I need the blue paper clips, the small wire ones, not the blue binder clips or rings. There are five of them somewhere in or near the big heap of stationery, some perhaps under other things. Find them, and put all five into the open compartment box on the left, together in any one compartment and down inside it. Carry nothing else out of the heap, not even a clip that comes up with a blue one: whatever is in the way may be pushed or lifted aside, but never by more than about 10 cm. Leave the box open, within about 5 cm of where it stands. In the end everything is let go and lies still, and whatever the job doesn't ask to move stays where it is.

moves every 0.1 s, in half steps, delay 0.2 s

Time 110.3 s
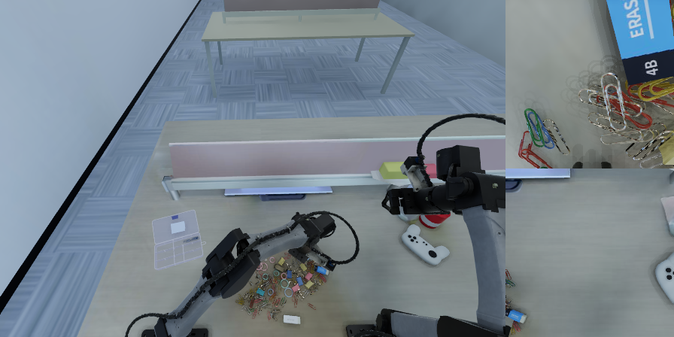C547 R602634341499587548600501500093 L544707335511598516439520423013

L536422514491506500500
L544442515474514490500
L528482501455520482500
L487542481451518498500
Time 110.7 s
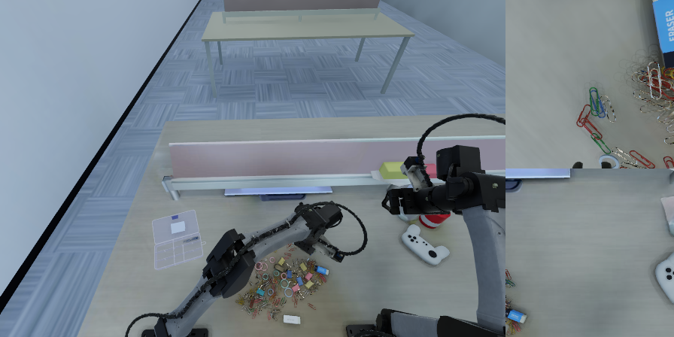C547 R602634341499587548600501500093 L551693339520596519440527425013

L477568477459512508500
L487552470474508508500
L497526472485508504500
L505498478492506499500
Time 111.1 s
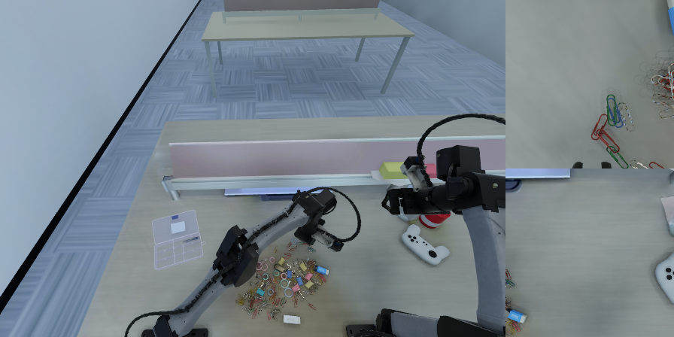C547 R602634341499587548600501500093 L551700341521598499437513424013

L506492481495506498500
L506492483495504498500
L507492484495504498500
L505492485495504498500
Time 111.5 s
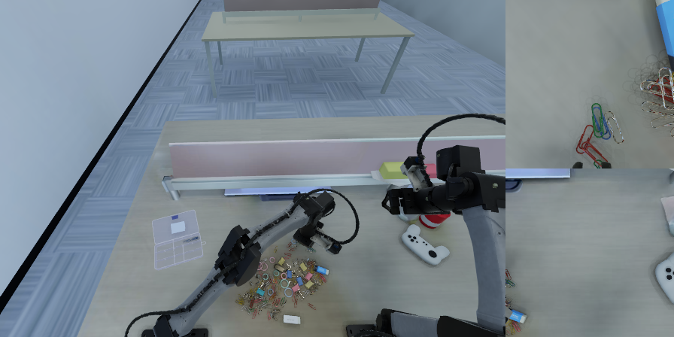C547 R602634341499587548600501500093 L550701341521598497436511424013

L507492485496504498500
L507492485
L506492487
L506492487
L506492487
L506492487
L506492487
L506492487
L506492487
L515494487484484491488
L524494485472462483488
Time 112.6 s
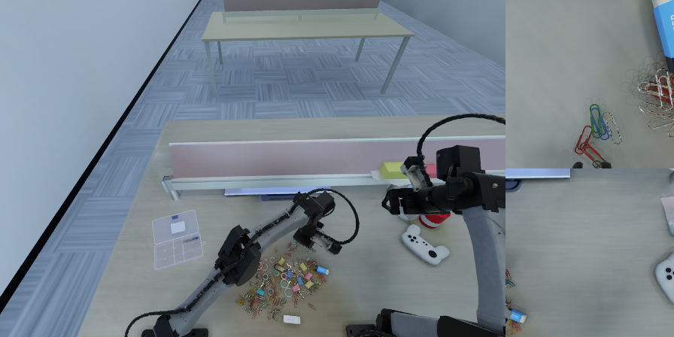C547 R602634341499587548600501500093 L550701340521598497436511424013

L533498486472444483500
L537500486477432488500
L528500491484448493500
L522496495490466493500
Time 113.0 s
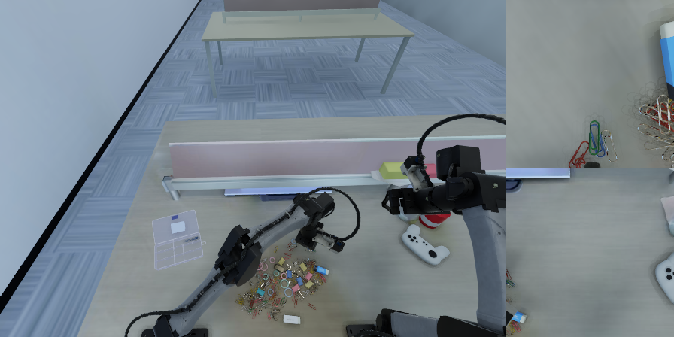C547 R602634341499587548600501500093 L553702338525597492449506414000

L516498494494482495500
L511504490495492498500
L508510488494496499500
L506516487494498499500
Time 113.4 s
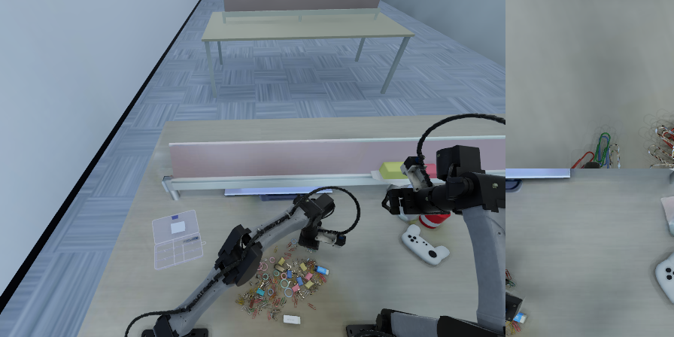C547 R602634341499587548600501500093 L554703339527596493466503406000

L504522486493498501500
L505526485493500501500
L504522486493500501500
L506518487493500501500
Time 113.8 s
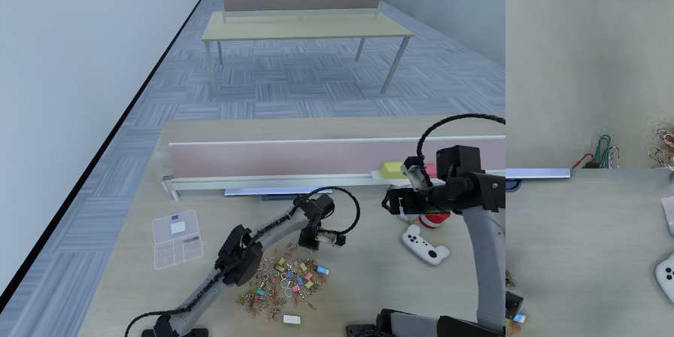C547 R602634341499587548600501500093 L554704339527596493467502406000

L506514487
L506508487
L509500489
L509498489
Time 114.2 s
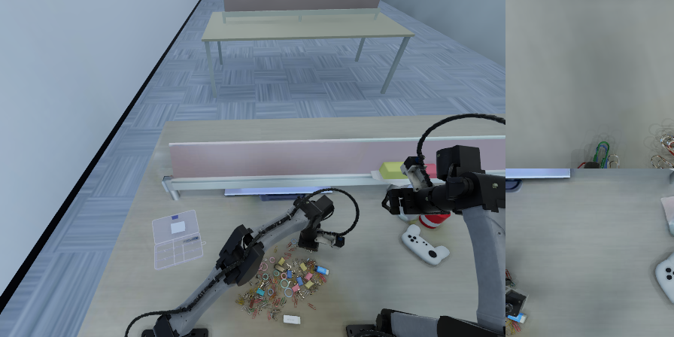C547 R602634341499587548600501500093 L554707339525596492467500406000

L509496491
L509498491
L509498489
L509498489
L509498489
L509498489
L509498489
L509498489
L509498491
L509496489
L509498489
L509498489
L509496489
L509498489
L509498491
L509498489
L509498489
L509498489
L510498491
L510498491
L511498494
L508498492
L506498492
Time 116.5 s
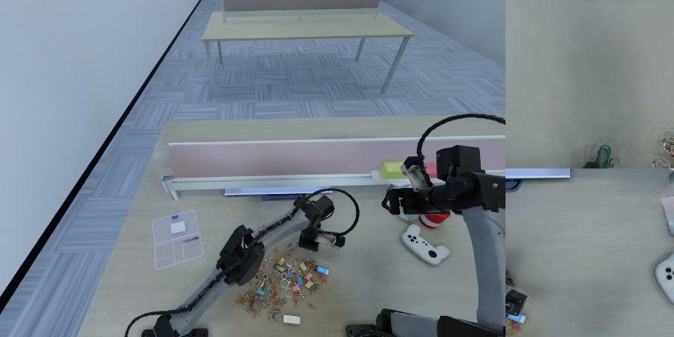C547 R602634341499587548600501500093 L554707339526596491467500406000

L504498491
L504498491
L504498491
L504498491
L506498492
L506498492
L506498492
L504500491
L504500491
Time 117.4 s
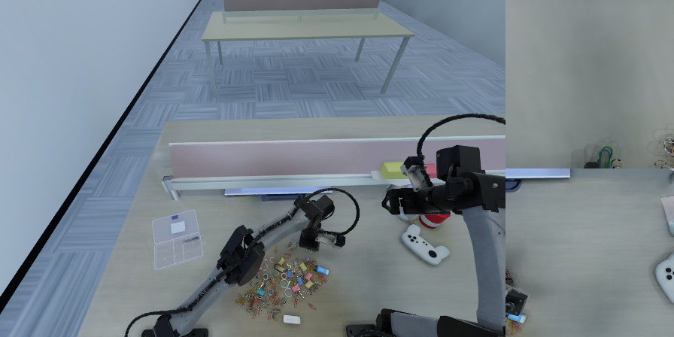C547 R602634341499587548600501500093 L555707339526596491467500406000

L504500491
L504500491
L502500490
L502500490
L502500490
L502500490
L502500490
L502500490
L502500490
L502502490
L501502492
L501500492
L501500492
L501500492
L501500492
L501500492
L501500492
L501500492
L501500492
L501502492
L501506492
L501510492
L501510492497500501500
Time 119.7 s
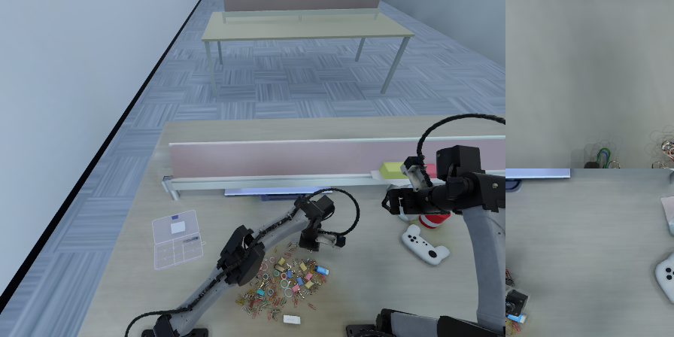C547 R602634341499587548600501500093 L555707339526596491467500406000

L501510492
L501508492
L501508494
L501508492
L501508492
L501508492
L501508494
L501508492
L501508494
L501508494
L501508494
L501508494
L501508494
L490506493499502506500
L476506494501502512500
L466506493505502518500
L457506494508500526500
L444506493511500534500
L433506492511500540500
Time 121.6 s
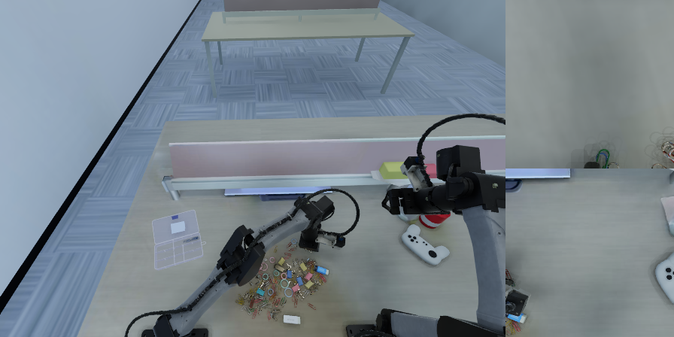C547 R602634341499587548600501500093 L555707339526596491467500405000

L423506490509500543500
L418506492508498545500
L428506494505498537500
L438504496503498532500
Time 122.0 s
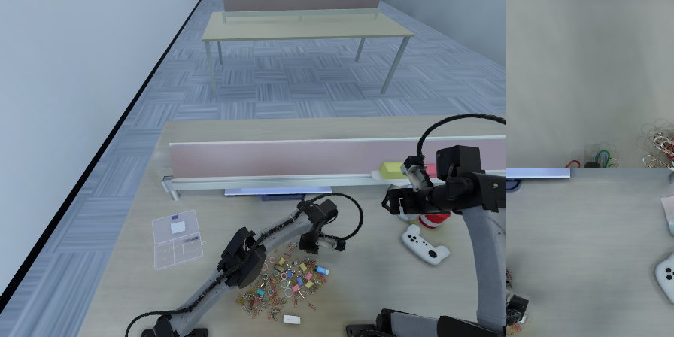C547 R602634341499587548600501500093 L552707338517598496466502406000

L444504499501498527500
L450504500500496524500
L468504499498498514500
L479504497498498510500
